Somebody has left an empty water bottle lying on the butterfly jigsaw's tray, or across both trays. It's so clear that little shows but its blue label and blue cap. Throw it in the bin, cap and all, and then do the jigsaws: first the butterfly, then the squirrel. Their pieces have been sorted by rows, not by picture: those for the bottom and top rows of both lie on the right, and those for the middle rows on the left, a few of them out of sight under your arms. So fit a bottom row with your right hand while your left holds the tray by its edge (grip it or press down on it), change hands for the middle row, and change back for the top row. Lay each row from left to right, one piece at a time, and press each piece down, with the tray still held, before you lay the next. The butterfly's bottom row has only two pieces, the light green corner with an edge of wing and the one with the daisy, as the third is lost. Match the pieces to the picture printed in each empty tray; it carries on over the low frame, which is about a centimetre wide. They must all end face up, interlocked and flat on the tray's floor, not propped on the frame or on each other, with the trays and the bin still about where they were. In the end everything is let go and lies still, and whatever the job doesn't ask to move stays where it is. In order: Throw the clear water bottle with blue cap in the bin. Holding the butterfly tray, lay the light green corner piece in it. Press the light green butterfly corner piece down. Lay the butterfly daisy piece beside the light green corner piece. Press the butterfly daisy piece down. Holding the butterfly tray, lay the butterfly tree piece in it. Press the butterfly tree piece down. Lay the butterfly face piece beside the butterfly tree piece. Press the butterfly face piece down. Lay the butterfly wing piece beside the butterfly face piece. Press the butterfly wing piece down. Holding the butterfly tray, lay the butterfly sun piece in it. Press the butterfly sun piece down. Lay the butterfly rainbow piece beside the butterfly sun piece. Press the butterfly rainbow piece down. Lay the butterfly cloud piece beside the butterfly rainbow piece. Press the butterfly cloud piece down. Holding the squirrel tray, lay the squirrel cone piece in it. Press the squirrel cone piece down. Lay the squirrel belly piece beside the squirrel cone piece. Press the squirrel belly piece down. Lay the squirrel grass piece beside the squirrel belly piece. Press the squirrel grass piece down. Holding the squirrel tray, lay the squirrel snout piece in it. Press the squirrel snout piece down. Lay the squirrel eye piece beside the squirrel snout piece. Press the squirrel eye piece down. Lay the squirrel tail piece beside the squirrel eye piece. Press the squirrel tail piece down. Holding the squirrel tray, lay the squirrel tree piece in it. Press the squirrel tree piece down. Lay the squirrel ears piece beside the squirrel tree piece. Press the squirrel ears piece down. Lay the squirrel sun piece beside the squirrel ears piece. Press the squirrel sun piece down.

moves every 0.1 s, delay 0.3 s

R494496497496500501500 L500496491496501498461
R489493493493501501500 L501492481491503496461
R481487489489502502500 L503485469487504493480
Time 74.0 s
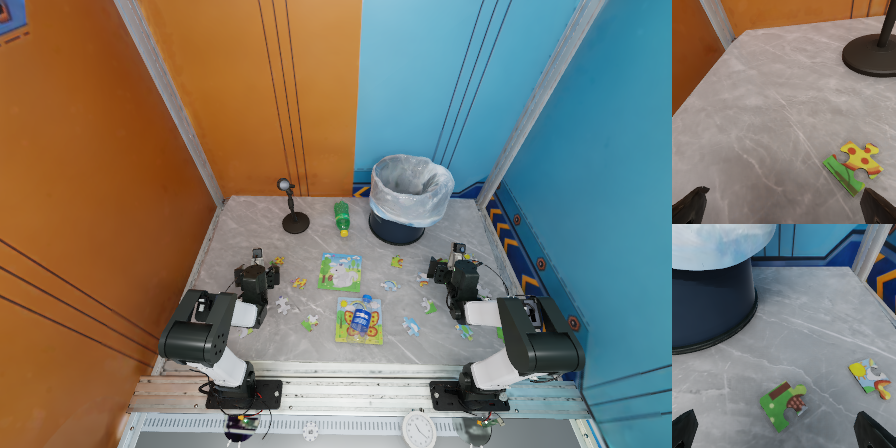C551 R593701379516539591599499484094 L431706379477541588597519517093

R476482487486503503500 L504486461482505491500
R482488488486504503500 L503499464480505492500
R482496480481506502500 L504504461475505491500
R479502474477507502500 L506505457473505491500
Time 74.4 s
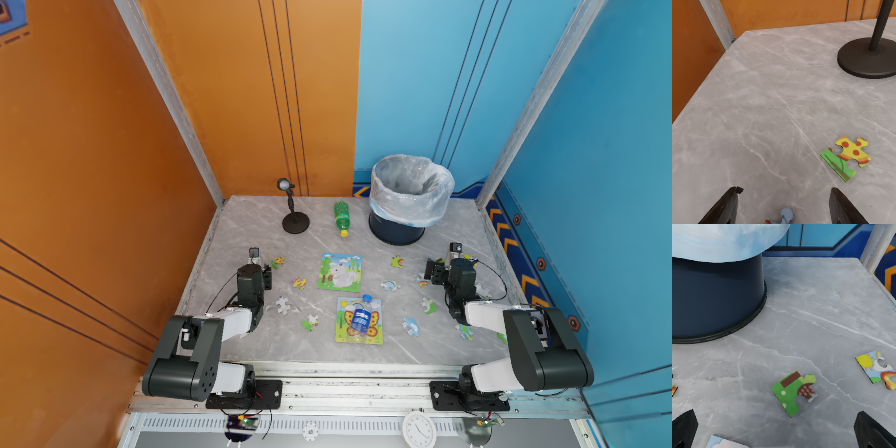C551 R587697377513546588599499486094 L431698373480546587598516514055

R480501476480507502500 L506501461477505491500
R480496474481508502500 L506496460478505491500
R481498471479509502500 L506498457476504491500
R480496472481508501500 L506496459477504492500
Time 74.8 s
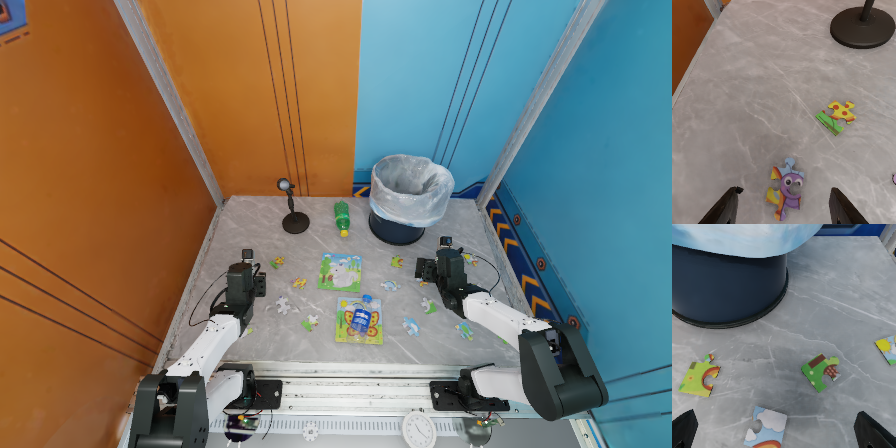C551 R576694373511560579599500487094 L431695363487562578599512507055

R478496472481508501500 L507492459479505493500
R478502469480509500500 L506492457479505493500
R476504467479509500500 L507491456478505494500
R475502466481509500500 L507491460481505494500
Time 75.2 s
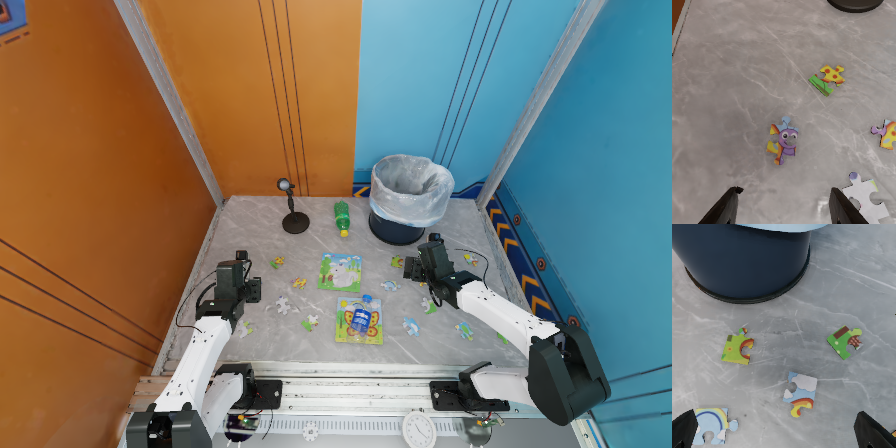C551 R567690368510572569599502484094 L431692353493576565600506504055

R476501466483509500500 L507493464483505495500
R475501466484509499500 L506495466484504495500
R487502475488508498500 L505496475488504497500
R487503476490508498500 L505496484493503497500
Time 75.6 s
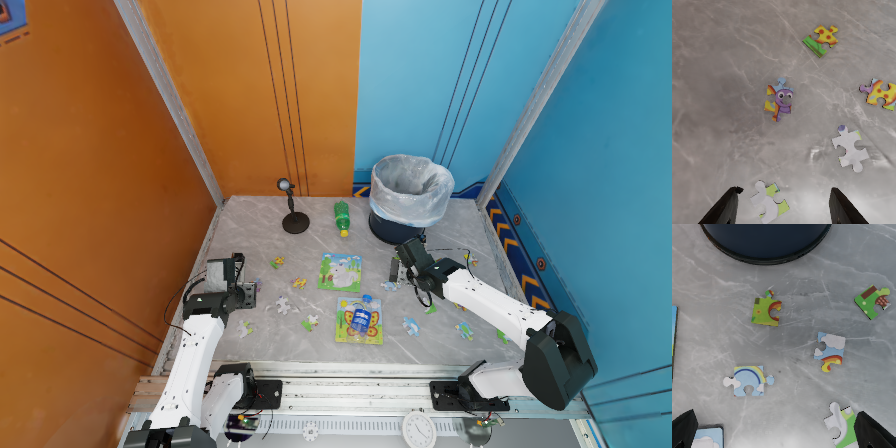C551 R554690360509583555598502481094 L432688343498586551600502501055

R483503474491508498500 L504498491496502498500
R474501471491507499500 L503497494498502498500
R481500478494505499500 L503496497
R485501478495507498500 L502496498
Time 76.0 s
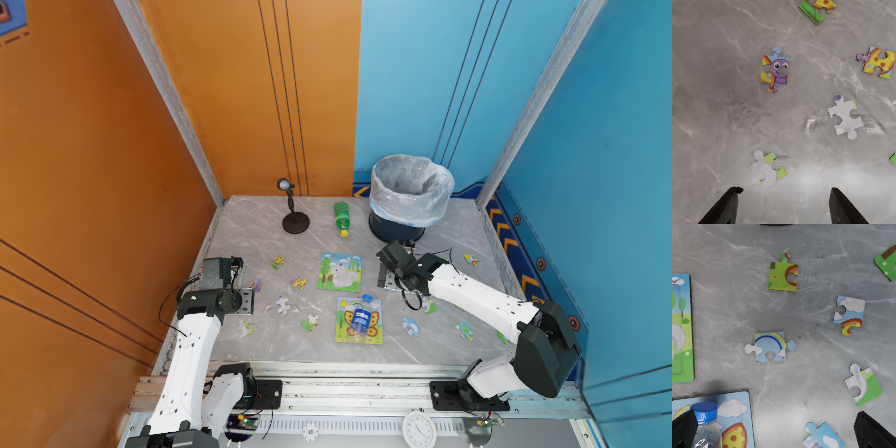C551 R546690354510588546597501476094 L432688338500590543600500499055

R482503477497507498500 L502496499
R473504474497507497500 L501497499
R482502480499505497500
R486502483500507496500
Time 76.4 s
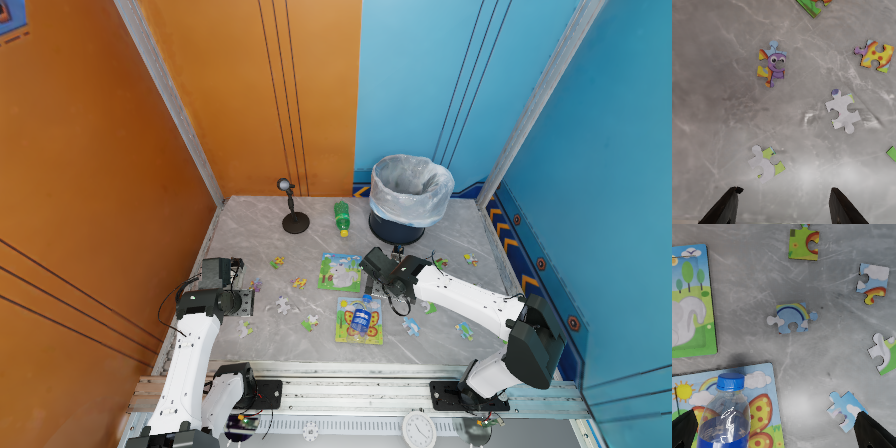C551 R536691348509590541597502474094 L432687337501591542600499498055

R489502485501508496500
R486502485501507495500
R487503485501505495500
R496501490501505495500
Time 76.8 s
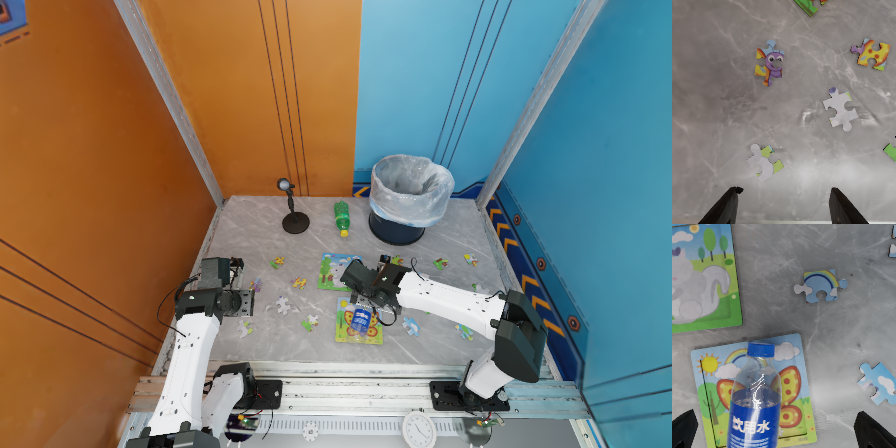C551 R526692341509591540596503472094 L433687337502591542600499497055

R500500493502505495500
R501500495502505494500
R500501495502504494500
R501502495502503494500
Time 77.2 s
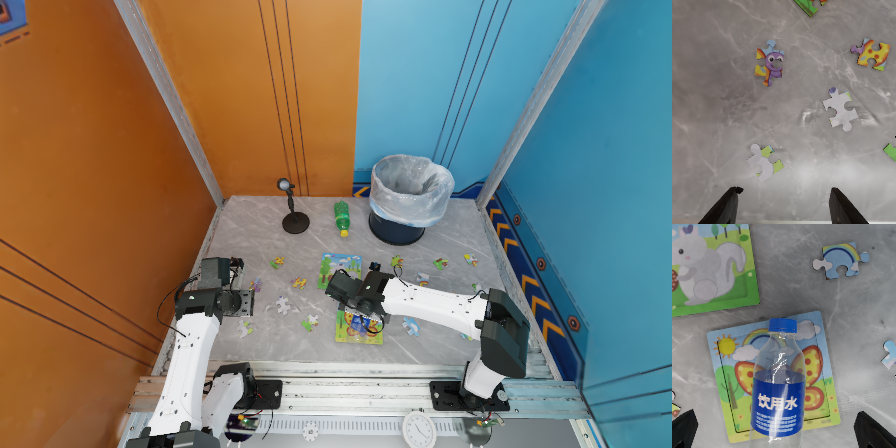C551 R520694337509592539595504470094 L433687337502591542600499498055

R503501496502503494500
R503500496502503494500
R503500497502502494500
R504500497502502493500
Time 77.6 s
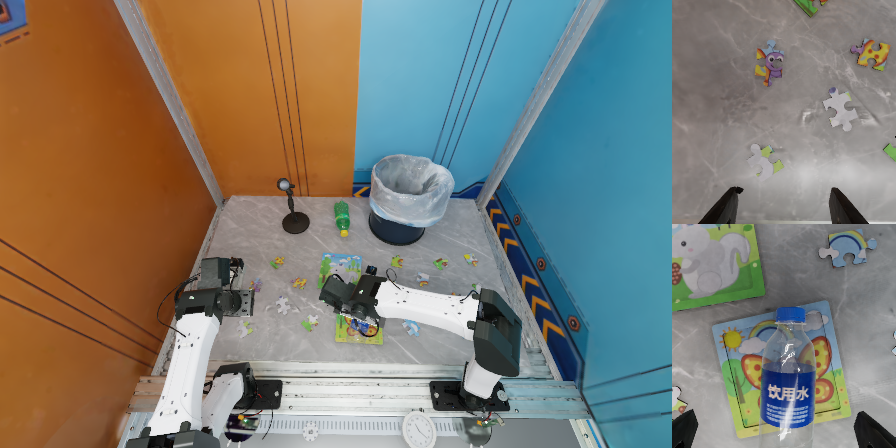C551 R517695335509592539595504468094 L433687337502591542600499498055

R507500499502502493500
R508499500502502493500
R510498501502501494500
R510497501502501494500
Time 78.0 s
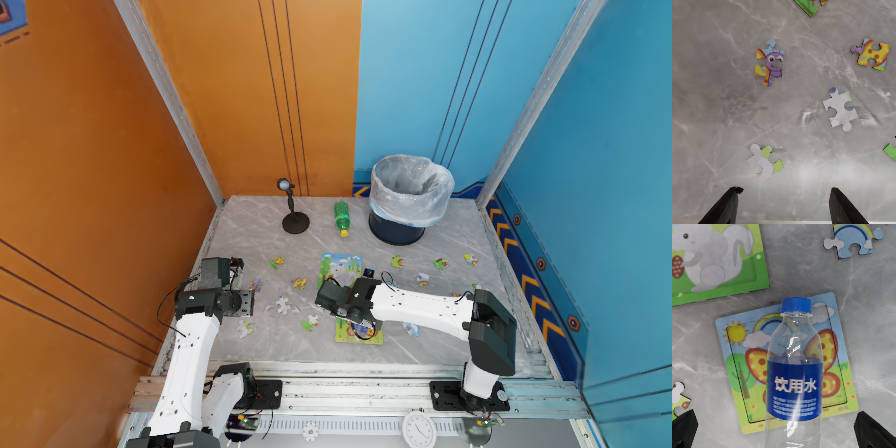C551 R515696334509592539594504467094 L433687337502591542600499498055

R510497501502501494500
R510498501502501494500
R508498501501501494500
R506499501501500496500
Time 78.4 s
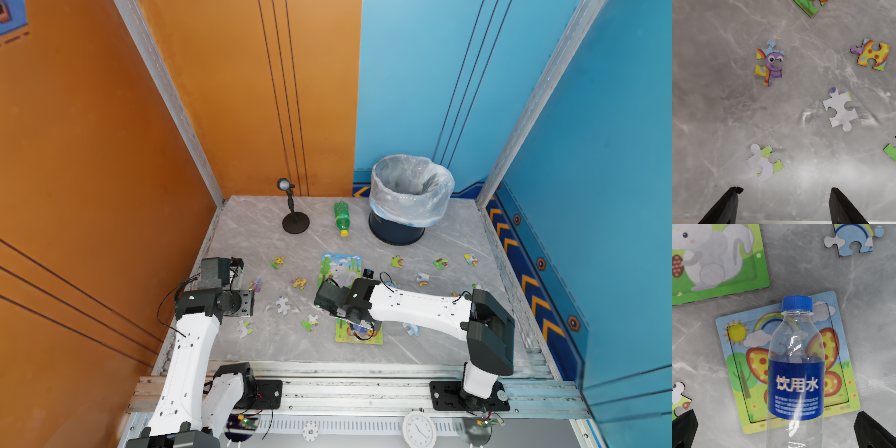C551 R515696334510591539594504467094 L433687337502591542600499498055

R504500500
R503500499
R502501499
hold
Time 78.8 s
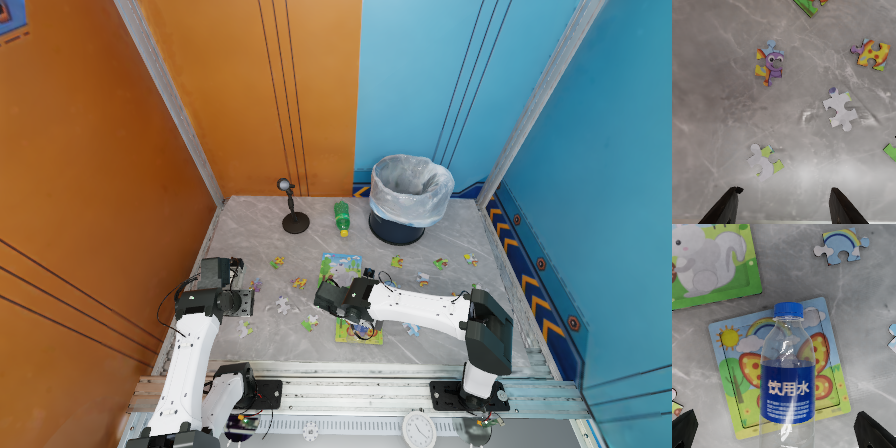C551 R517695334514590540594500466094 L433687337502591542600499498055

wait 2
R503508501
R506514502
R505522502500499501500
R500526503
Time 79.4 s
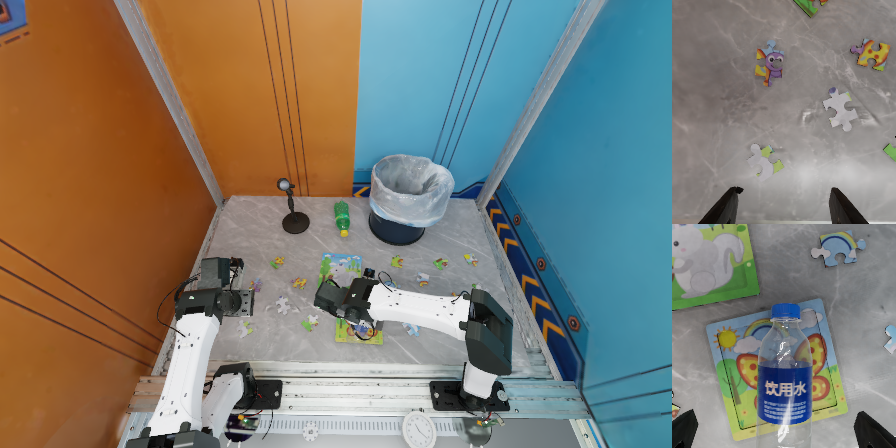C551 R517696334515590540594499467094 L433687337502591542600499498055

R496526505501498503500
R493524506501498504500
R493521506501499504500
R494520506
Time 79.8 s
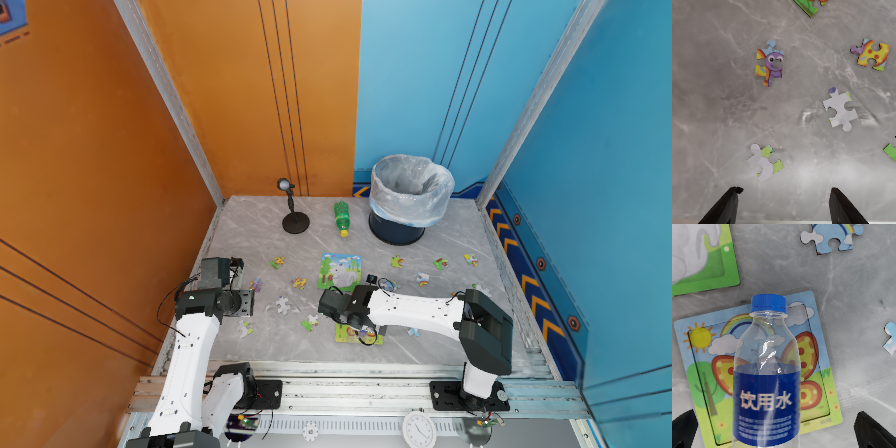C551 R520704333517590540594496467094 L433687337502591542600499498055

R495517505
R495515505
R496514505
R497512504
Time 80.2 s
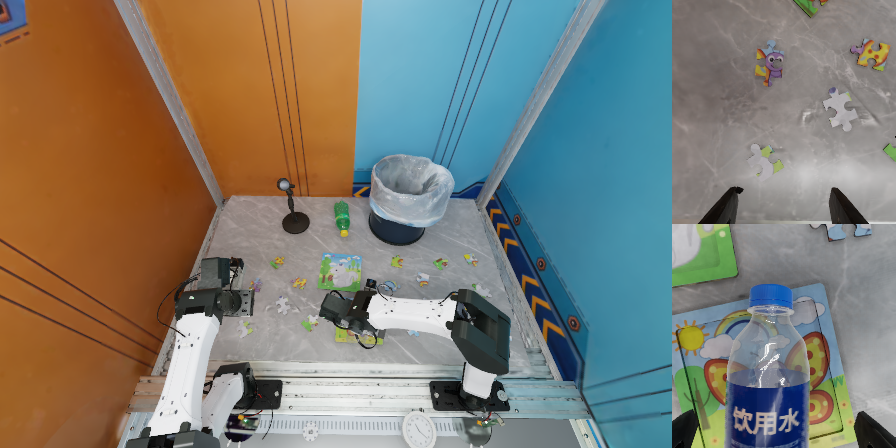C551 R519709333515590540595499467094 L433687337502591542600499498055

R498512504
R499512504
R499512503
R499510503
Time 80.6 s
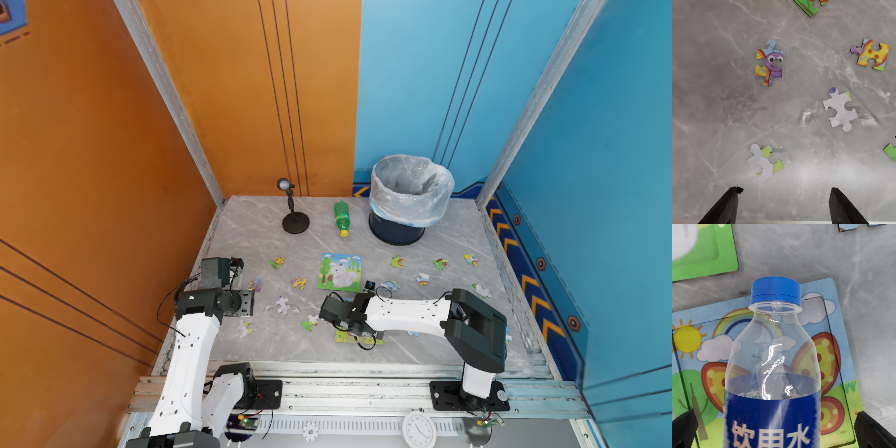C551 R519712333514590541595500467094 L433687337502591542600499498055

R499507503
R499505504500499500495
R499505503500499500495
R500505503500499500492
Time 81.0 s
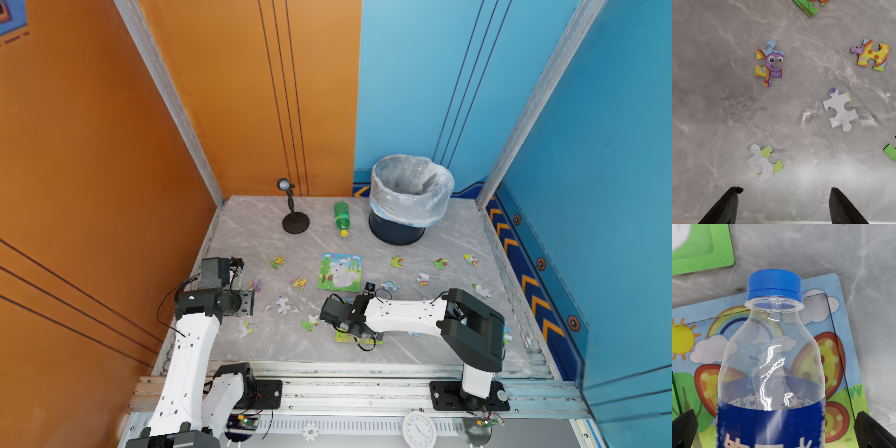C551 R519714333514590541595500467094 L433687337502591542600499498055

R500504503500500500492
R500502502500500500492
R499500501500500500492
R499499500500500500492
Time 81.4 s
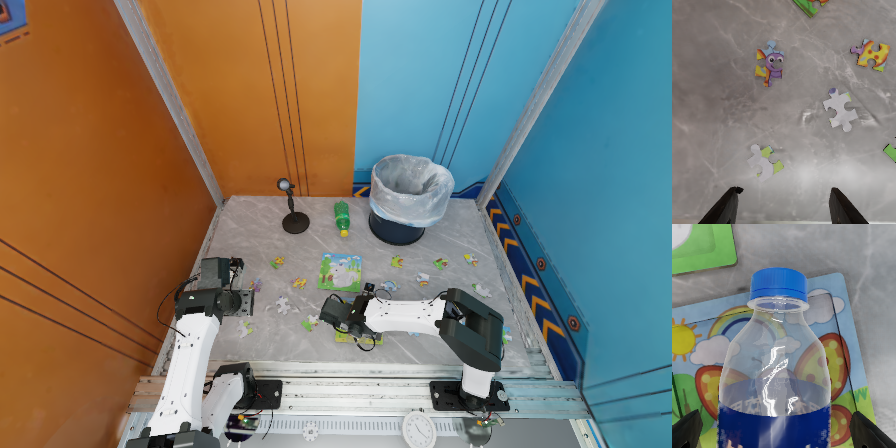C551 R519715334514590541595500468085 L433687337502591542600499498055

R499499500500500500492
R499499500500500500492
R499499500500500500492
R499499500500500500492
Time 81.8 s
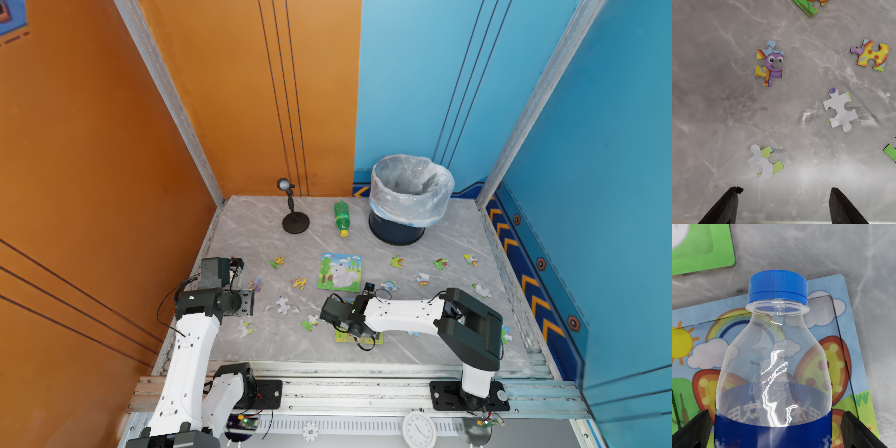C551 R519716334514590541595500468075 L433687337502591542600499498055

R499499500500500500492
R499499500500500500492
R499499500500500500492
R499499500500500500492
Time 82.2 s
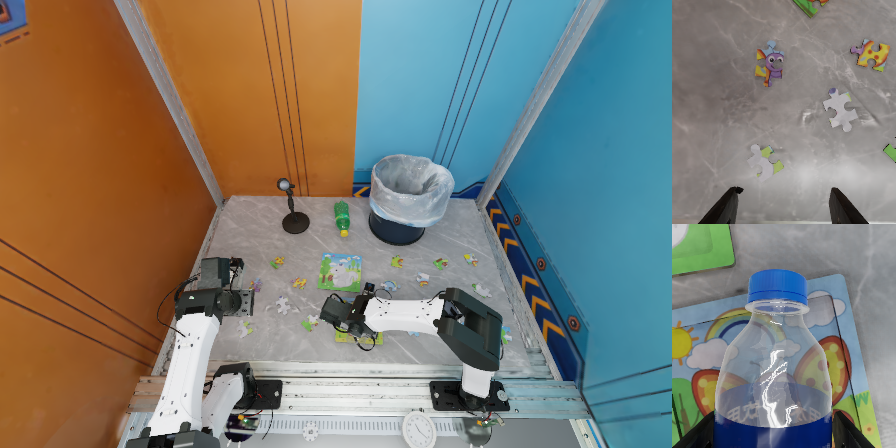C551 R519716334514590541595500468064 L433687337502591542600499498055

R500499500500500500492
R500499500500500500492
R500499500500500500495
R500499500500500500495
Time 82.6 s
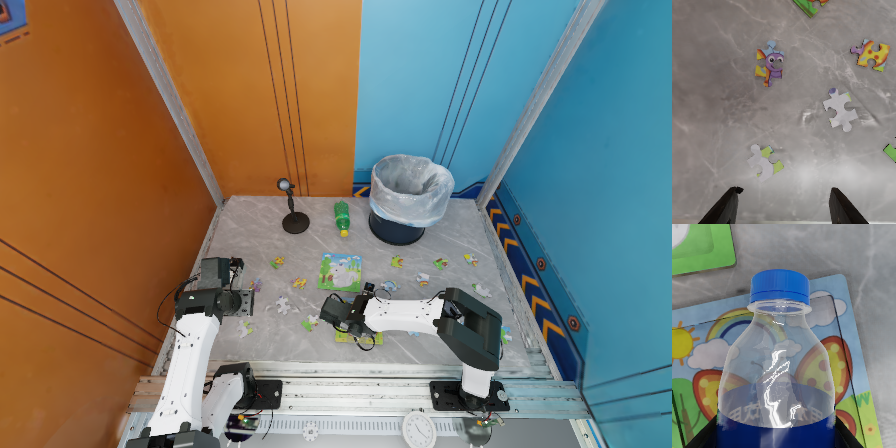C551 R519716334514590541595500468056 L433687337502591542600499498055

R500499500500500500506
hold
hold
hold
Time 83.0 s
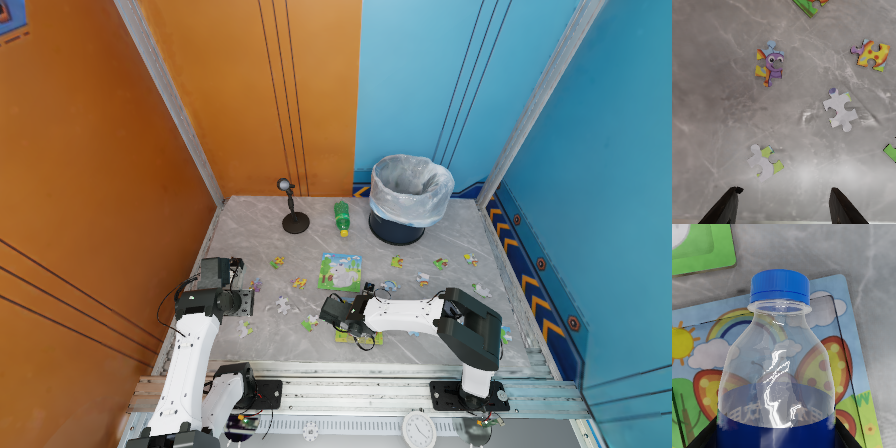C551 R519716334514590541595499468056 L433687337502591542600499498055

R499485500
R498471500
R498449504502499500500
R501434507505498499500
R509424513511496497500
R516422519516495494500
R524427525521494491500
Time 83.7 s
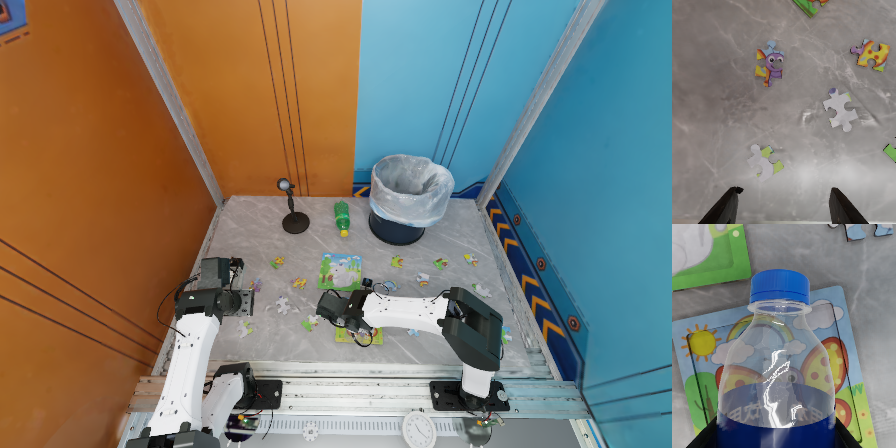C551 R516705336514590542595500468056 L433687337502591542600499498055

R526430531524493490500
R527433537526492491500
R526431542528492492500
R524430547529491494500
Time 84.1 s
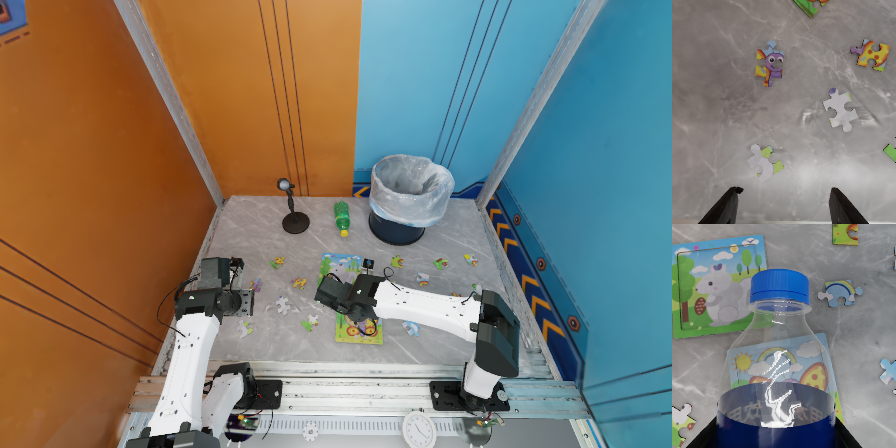C551 R518684342514581557597501475056 L433687337502591542600499498055

R522430550530491496500
R521434552528491497500
R519437553527490497500
R516438555525490498500
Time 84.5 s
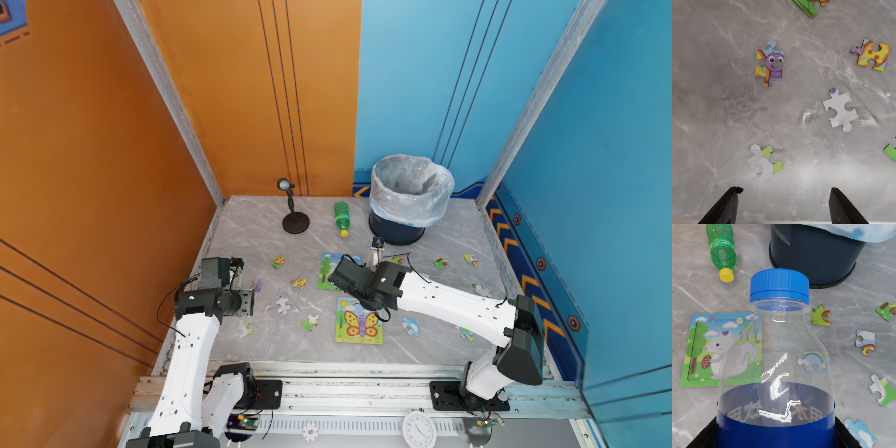C551 R527665354514564576599499483056 L433687337502591542600499498055

R515438556524490500500
R513439558523489502500
R511441558521487503500
R506447552519487504500
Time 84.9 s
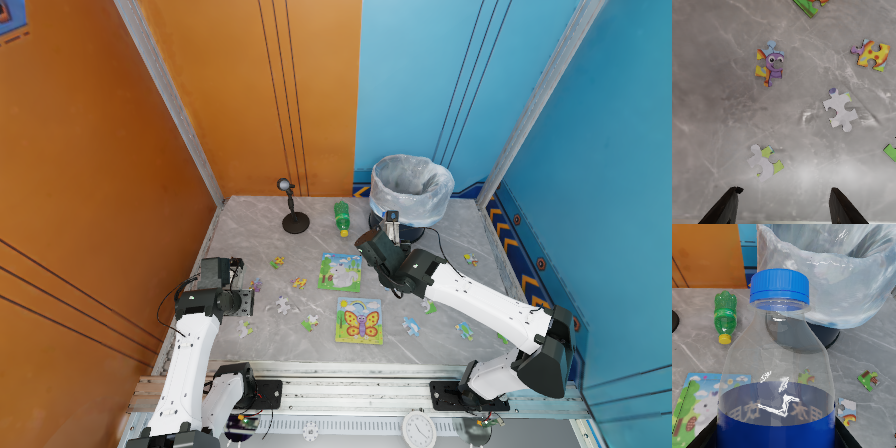C551 R537651370513547588599495488056 L433687337502591542600499498055

R501450546518486505500
R496453544517486506500
R492462533515488506500
R494464533514489506500
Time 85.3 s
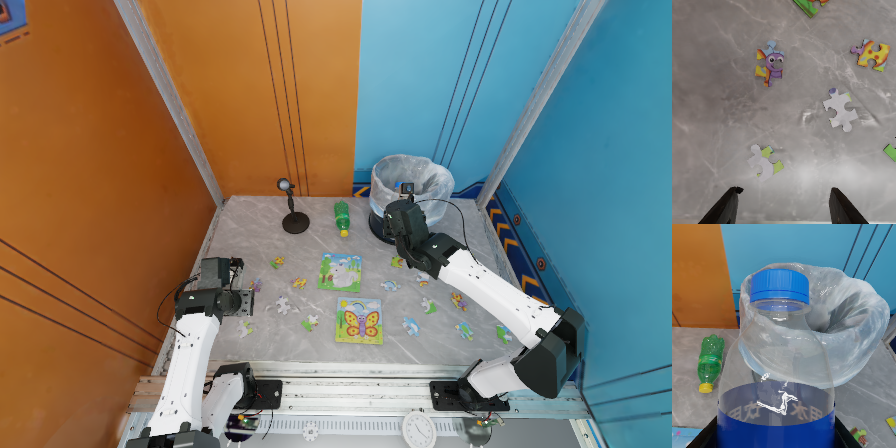C551 R546641387509536593600494492056 L433687337502591542600499498055

R496465535515490506500
R502463543516490507500
R501465534515492507500
R499468533515491506500
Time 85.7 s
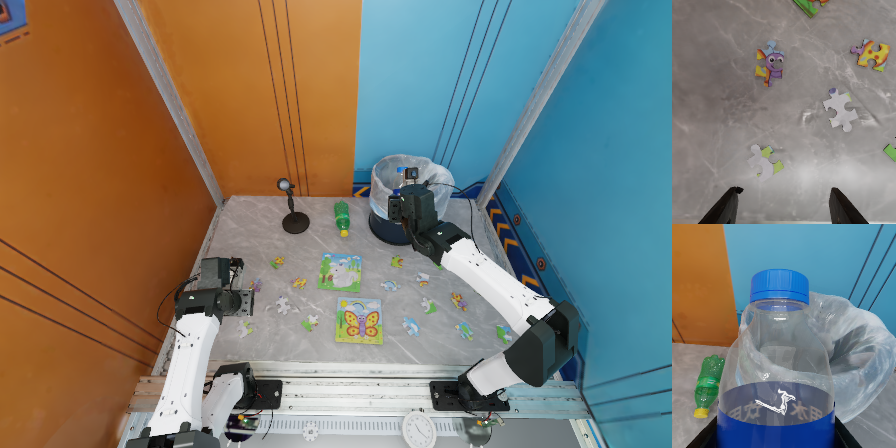C551 R548638397503532595600495499056 L433687337502591542600499498055

R498469535516490506500
R501470542517490506500
R502471534515492506500
R500475532515491506500
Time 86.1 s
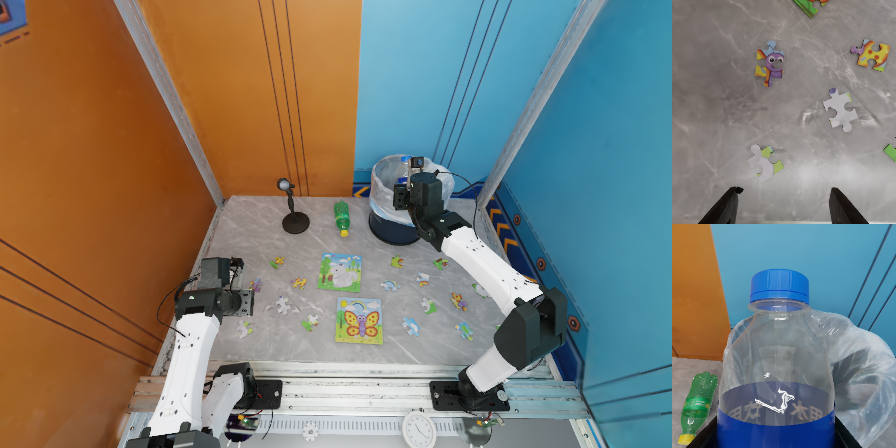C551 R552638408500528596600496502056 L433687337502591542600499498055

R498476532516490506500
R501478538517491506500
R501478531516492505500
R500480530516492505500
